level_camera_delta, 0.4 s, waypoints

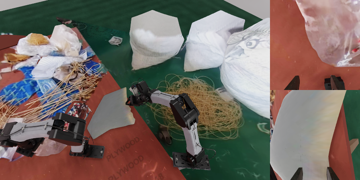R -27 895 480, -68 73 7, 71 64 28, 37. L -500 801 163, -12 99 -2, 31 5 95, 49. Camera 940, 2 83 56, 100 -2 0

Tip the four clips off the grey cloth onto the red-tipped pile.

R513496503499500500501 L500500500500500500501
